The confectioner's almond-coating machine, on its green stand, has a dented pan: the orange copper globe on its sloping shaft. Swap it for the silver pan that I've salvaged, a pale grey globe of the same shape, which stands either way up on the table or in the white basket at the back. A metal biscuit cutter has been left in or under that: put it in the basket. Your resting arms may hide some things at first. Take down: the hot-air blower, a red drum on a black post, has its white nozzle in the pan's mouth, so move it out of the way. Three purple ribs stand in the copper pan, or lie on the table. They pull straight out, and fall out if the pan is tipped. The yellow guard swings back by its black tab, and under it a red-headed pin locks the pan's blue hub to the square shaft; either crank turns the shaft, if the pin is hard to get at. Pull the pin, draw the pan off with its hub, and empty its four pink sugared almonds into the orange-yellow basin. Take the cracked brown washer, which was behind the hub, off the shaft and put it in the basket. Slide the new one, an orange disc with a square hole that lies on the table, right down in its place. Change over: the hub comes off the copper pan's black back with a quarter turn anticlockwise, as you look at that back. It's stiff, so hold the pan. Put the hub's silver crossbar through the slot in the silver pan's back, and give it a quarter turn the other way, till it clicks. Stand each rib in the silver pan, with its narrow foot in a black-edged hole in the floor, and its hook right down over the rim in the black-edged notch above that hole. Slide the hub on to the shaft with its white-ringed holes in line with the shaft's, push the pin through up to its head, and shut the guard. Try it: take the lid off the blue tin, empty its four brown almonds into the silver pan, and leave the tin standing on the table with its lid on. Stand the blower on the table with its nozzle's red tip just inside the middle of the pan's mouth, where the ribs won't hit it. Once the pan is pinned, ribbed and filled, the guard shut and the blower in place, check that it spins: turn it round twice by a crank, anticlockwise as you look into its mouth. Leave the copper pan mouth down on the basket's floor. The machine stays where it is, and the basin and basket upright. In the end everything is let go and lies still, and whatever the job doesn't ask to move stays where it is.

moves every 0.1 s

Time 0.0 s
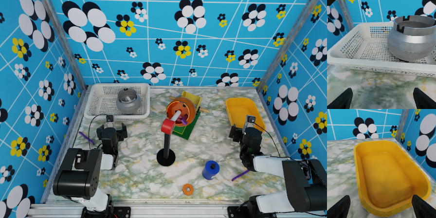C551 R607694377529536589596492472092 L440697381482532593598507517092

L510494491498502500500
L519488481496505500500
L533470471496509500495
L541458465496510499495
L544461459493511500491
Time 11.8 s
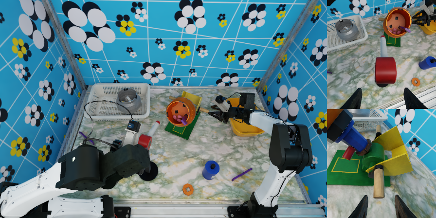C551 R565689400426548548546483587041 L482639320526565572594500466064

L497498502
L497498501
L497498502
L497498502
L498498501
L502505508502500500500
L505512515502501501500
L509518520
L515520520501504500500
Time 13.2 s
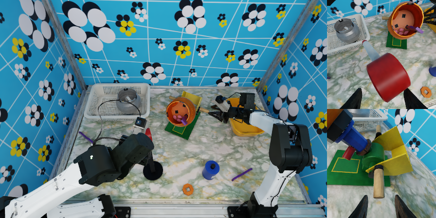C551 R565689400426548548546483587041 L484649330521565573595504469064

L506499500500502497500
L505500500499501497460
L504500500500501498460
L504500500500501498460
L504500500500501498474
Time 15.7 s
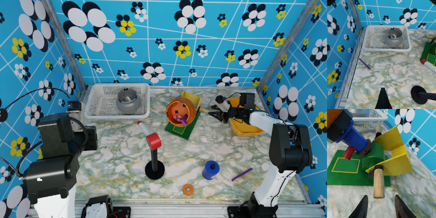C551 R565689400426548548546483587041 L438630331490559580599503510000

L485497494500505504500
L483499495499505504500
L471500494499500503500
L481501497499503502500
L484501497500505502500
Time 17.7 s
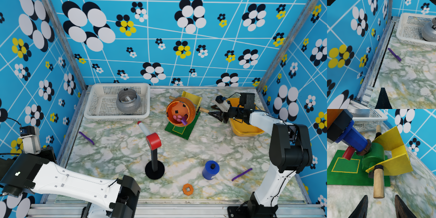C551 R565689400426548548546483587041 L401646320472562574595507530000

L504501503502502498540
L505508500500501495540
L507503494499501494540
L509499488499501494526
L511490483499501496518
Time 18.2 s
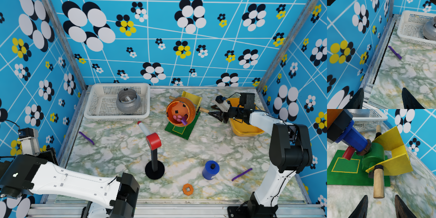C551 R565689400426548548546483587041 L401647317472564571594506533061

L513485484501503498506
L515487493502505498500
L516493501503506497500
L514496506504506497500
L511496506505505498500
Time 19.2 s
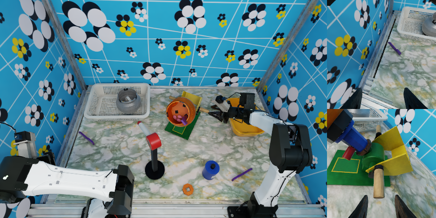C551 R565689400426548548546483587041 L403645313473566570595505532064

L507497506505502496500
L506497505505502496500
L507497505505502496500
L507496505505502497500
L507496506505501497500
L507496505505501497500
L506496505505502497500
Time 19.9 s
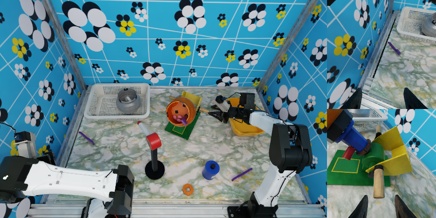C551 R565689400426548548546483587041 L403645313473567570595504532064

L505497505504502497500
L506497505505502497500
L506496505505502497500
L506496505505502497500
L506496505505502497500
L507496505505502498500
L507496505505502498500
L505496505504502498500
L504498504503501498500
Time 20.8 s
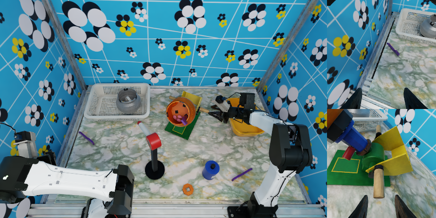C551 R565689400426548548546483587041 L404644313474566571595503532064

L504498504503501498500
L504497504503501498500
L503498504503501498500
L504498503503501498500
L504498503503501498500
L504498504503501498500
R510495491499499501500 L504498504503501498500
R520490483 L503498504503501498500
R521480469498500501500 L503498503503501498500
R521472460497502502500 L503498503503501498500
R495466449496505502507 L504498504503502498500
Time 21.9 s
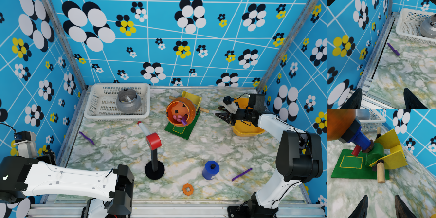C551 R572681391428547551548481586042 L404644313474566571595503532064

R473464443496507502507 L504498504503501498500
R457468441494510503512 L504498504503501498500
R452472445493512503509 L504498504503501498500
R455478450491516503512 L503498503503501498500
R458483454490519503508 L503498503503501498500
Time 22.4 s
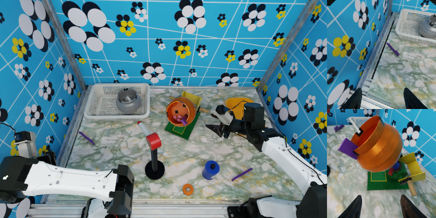C551 R551665365428544553551482584060 L404644313474565571595503532064

R459480456491521504512 L503498503502501498500
R461477459492523505509 L504498503
R464478460492525505512 L504498503
R466480462493526505508 L503498502
R466477465495528505510 L503498502
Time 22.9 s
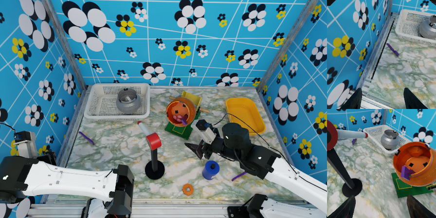C551 R527655338430544556559491580079 L404644314474565571595502532064

R465473468498529506507 L503498502
R462472471499531507500 L503498502
R460475473500532507500 L503498502
R454477483502535508500 L503498502
R449477492505537509500 L503498502
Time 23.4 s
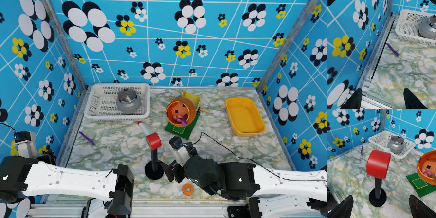C551 R502645318440542568574497567083 L404644314474565571595502532064

R470484505505531508500 L503498502
R494491511505523505500 L503498502
R513494513504515503500 L503498502
R511491511503511503500 L502498502
R507492509503508502500 L501498501
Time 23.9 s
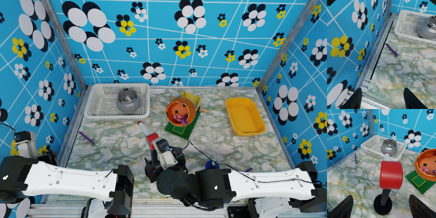C551 R496644318452538579585499553084 L404644314475565572595501532064

R506493509503506502500
R505493508503506501500
R505493508503505501500 L501498501
R505493508503505501500 L501498501
R505493508503505501500
R505493508502505502500
R505493507502505502500
R504493506502505501500
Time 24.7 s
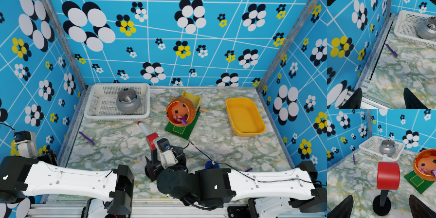C551 R497644319453538580586498551084 L405644314475565572595501532064

R503494505502504501500
R503494505502504501500
R503494504502503501500
R503494504502503501500
R503494504502503501500
R502494504502503501500
R502494504502503501500
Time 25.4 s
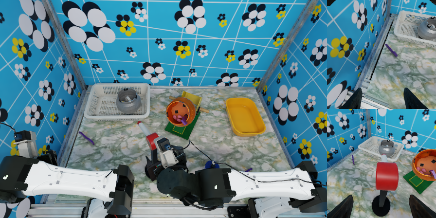C551 R497644319454537581586498550084 L405644314476565572595501532064

R502495504501503501500
R502495503501503502500
R501495503
R501495503
R501495503
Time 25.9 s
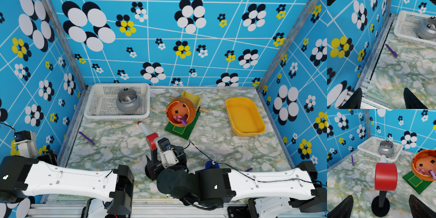C551 R497644319454537581587498550084 L405644314476565572595501532064

R501495503
R501495503
R501496502
R500497502
R500498501
hold
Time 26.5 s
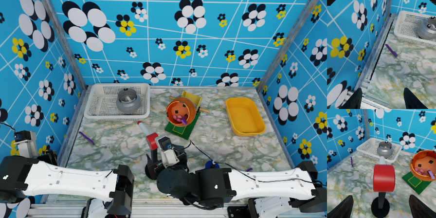C551 R498643320455535582588499548084 L405644314476565572595501532064

hold
hold
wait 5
R496506507
R492511513500499499500
R489514518
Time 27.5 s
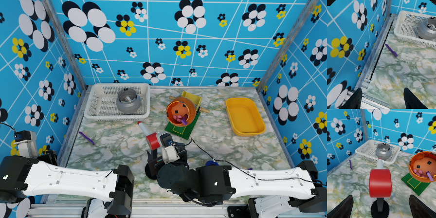C551 R498641323457534583589501546084 L405644314476565572595501532064

R486518516499497499500
R484523514498495498500
R483524513498495498500
R483523513498494498500
R483523513499494498500
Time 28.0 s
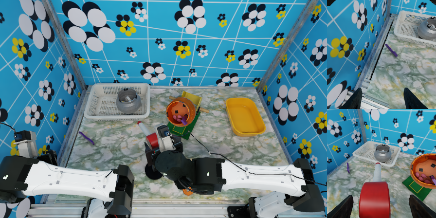C551 R495644332457534584589503545084 L405644314476565572595501532064

R485520507499494498500
R488517501499495497500
R491512495499495498500
R493509494499496498500
R494509494499496498460
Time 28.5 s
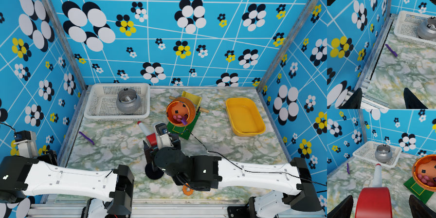C551 R494646334456534583589503546074 L405644314476565572595501532064

R494509495499496498460
R494509496499497498460
R495509496499497498460
R495509496499497498463
R495509496499497498463
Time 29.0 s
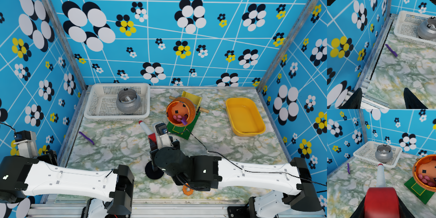C551 R494646334456534583589504546038 L405644314476565572595501532064

R495509496499497498463
R494503496499497497490
R493496497499496497490
R494491498499497497490
R495486498500497498490
R496480497
R497475498
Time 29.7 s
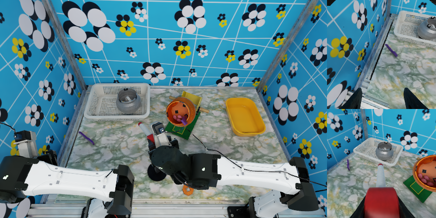C551 R493645333456539581588499548038 L405644314476565572595501532064

R497475499501499503490
R497476500502499505490
R496478500502499506490
R495479500502499507490
R496478499503500508490
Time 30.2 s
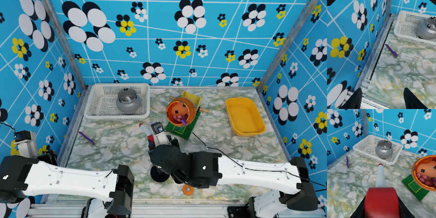C551 R493645333456541580587497549038 L405644314476565572595501532064

R496478499503500509490
R496477499503501509490
R497477501503501509490
R497477501503501509490
R497477501503501509490
R497477501503501509490
R497477501503501509490
R497477501503501509490
R497478501503501509490
R498478501503501508490
R499481501503501507490
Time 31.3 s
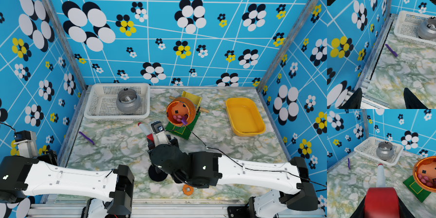C551 R493644333455539580587499549038 L405644314476565572595501532064

R500483501502501506490
R501484501502501505490
R501485501502501505490
R501484501502501505490
R501485501502501505490
R501485501502501505490
R501485501502501505490
R501485501502501505490
R501485501502501505490
R501485501502501504490
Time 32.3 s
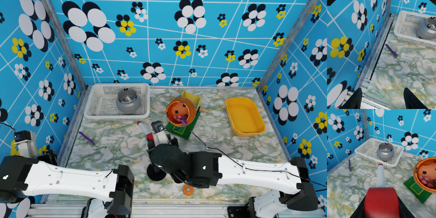C551 R492643333455538581587500549038 L405644314476565572595501532064

R501487500502501504490
R502490500501501503490
R502493499
R502494499
R502495499
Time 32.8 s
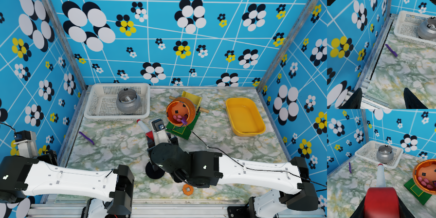C551 R492641333455536582588501548038 L405644314476565572595501532064

R502495499
R502496498
R502496498
R496493510
R490490521500502501490
R484492531500503500490
R479503537500504498490
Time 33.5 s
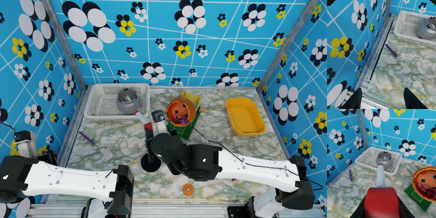C551 R490633339456532584589505544038 L405644314476565572595501532064

R477516537499503495490
R474521535498501493490
R474518534498501495490
R475513534498501496490
R477512534498501497490
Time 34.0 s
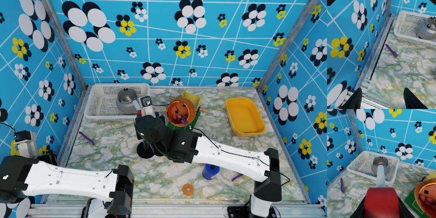C551 R483635353463532587592502538038 L405644314476565572595501532064

R477515535498501496490
R478522533497500495490
R479529532497500494490
R484535520496499494490
R488538510496498495490
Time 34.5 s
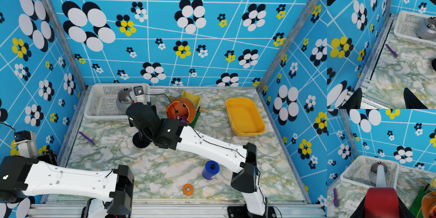C551 R477637367468531590594502533038 L405644314476565572595501532064

R491535502496497496490
R493533500497496497490
R493528500497496498490
R494520499498497499490
R495524499496496495540
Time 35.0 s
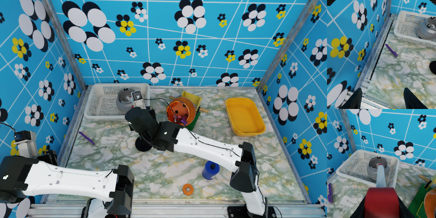C551 R476645368469534589594499533041 L405644314476565572595501532064

R496536498494496491540
R502541485492496488536
R509549469490496483505
R510549471490496482500
R513539464490496484500
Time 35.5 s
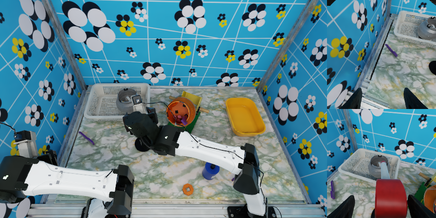C551 R476645363468534588594498535079 L405644314476565572595501532064

R516530463492497486500
R515517473494499491500
R509505484497500497500
R506504495498501499500
R504504500498501500500
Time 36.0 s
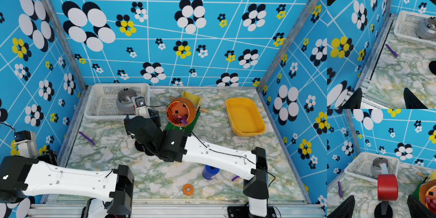C551 R478638356467531589594502534079 L405644314476565572595501532064

R502510499497500498500
R501516498496499496500
R501523497495498493500
R500527497495497492500
R500531497494497490500
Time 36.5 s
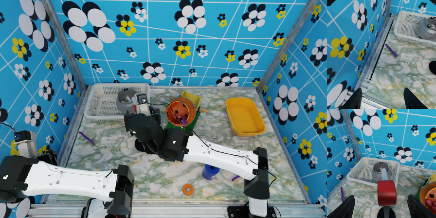C551 R479633356467526591594507532079 L405644314476565572595501532064

R500535497494497489500
R500539498493497488500
R500542498493497487500
R500543498493497487500
R499543497493497487500
R499543497493497487500
R499543497493497487500
R500543497493497487500
R500543497493497487500
R499539497493497488500
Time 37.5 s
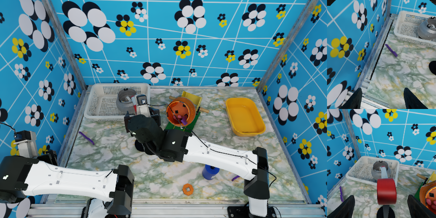C551 R479635356468527591595506532079 L405644314476565572595501532064

R499535497493497489500
R499534497493497489500
R499534497494497489500
R498533496494497489500
R498533496494497489500
R498532497494497489500
R499533498494497489500
R499532498494497489500
R498532497494497489500
R498532497494497489500
R498532497494497489500
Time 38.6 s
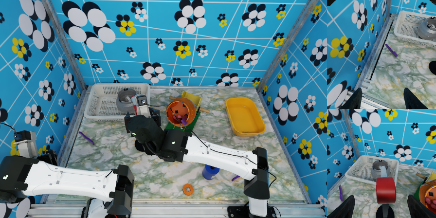C551 R479636356468528590595505532079 L405644314476565572595501532064

R498532497494497490500
R498531497494497490500
R498530497495497490500
R498529498495497491500
R498529498495497491500
R498529498495497491500
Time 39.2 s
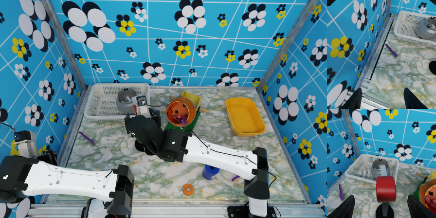C551 R479637356468529590595505532079 L405644314476565572595501532064

R498528497495497491500
R498528497495498491500
R513536494495492487500 L513500508499502500500
R528544491495487483500 L527500516497503501500
R547535500498484485492 L544498526496502500505
R556509512503484493492 L553498530495499500505
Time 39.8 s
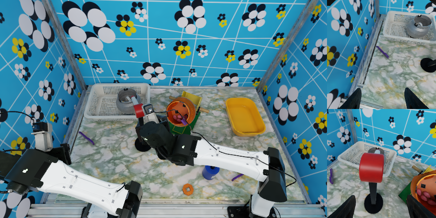C551 R490648356465537586591493540074 L418642322484565574598503518067

R557492524506484500488 L552497530496494498508
R552491528507483502492 L541496529498487498506
R545500529506482500488 L530493532502478498508
R541510528504480498491 L525487537508471501506
R539517528503479497488 L525485538512467503507
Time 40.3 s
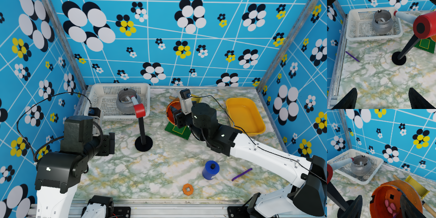C551 R518642372456527586588494547055 L452643333502571571600502496079

R538518527502478497493 L527483540515465505505
R535524527501477497490 L532482541519466506500
R532530526499476496493 L536482539521469506500
R531542520496475494493 L536487544523471506500
R530553516492474493500 L537491550524473505500
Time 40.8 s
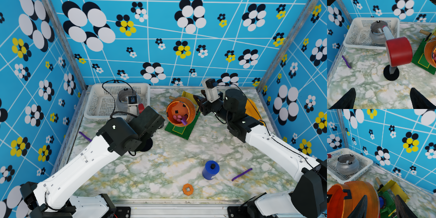C551 R542645388446524581581490558042 L476644348479564574598511518083

R526563512490473491500 L518488537521478503500
R524567509489473491500 L502484523517484501500
R519572502489472491500 L489480508514490500500
R515575498488473492500 L488479504512493500500
R512577494488473492500 L489483503510494502500
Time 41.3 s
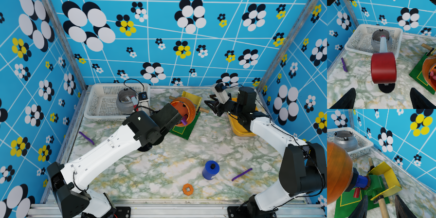C551 R557666397434536566566486574041 L481645355470557577595509531083

R512577492488474493500 L489484502508495502500
R513578490488476494500 L490485502508496502500
R514578488488477495500 L490486502507496503500
R506558485490481497500 L490486502507496503500
R498537482491486500500 L490486502507496503500
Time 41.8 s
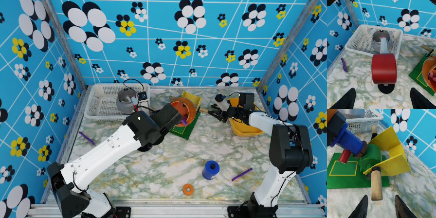C551 R565689400428549550550485585041 L481645356469556577594508532083

R492518480493489503500 L490486502507496503500
R491511483493492504500 L490486502507496503500
R493504490496494503500 L493487501508496499500
R495498496500496502500 L498490500508496495500
R495499496499497502500 L500493499506497495500
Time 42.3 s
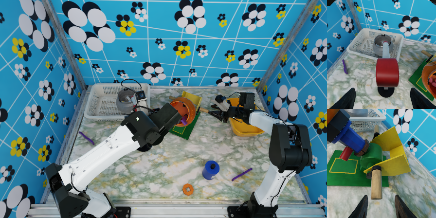C551 R565688401427547550547481586041 L480642356468552579594504535083

R495502493497497502500 L501497500504498497500
R495505491496497502500 L500500501502498499500
R494506490495497502500
R494506490495497503500
R494506489494496503500
